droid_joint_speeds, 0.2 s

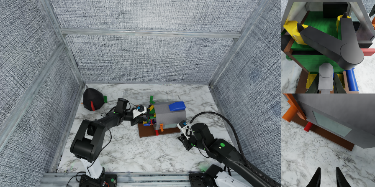R joints 35 48 36 -39 -1 0, 203 -162 134, 51 36 -78, 57 -82 -1, 26. L joints -18 101 54 0 54 41, 337 47 116, 13 -90 -43, -99 -14 0, 22. Camera -92 98 900, 63 -3 -78, -1 -100 3

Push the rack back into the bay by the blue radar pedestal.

[0.00, 0.00, 0.00, 0.00, 0.00, 0.00, 0.71, -0.10, 0.07, 0.06, 0.10, -0.06, -0.12, 0.81]
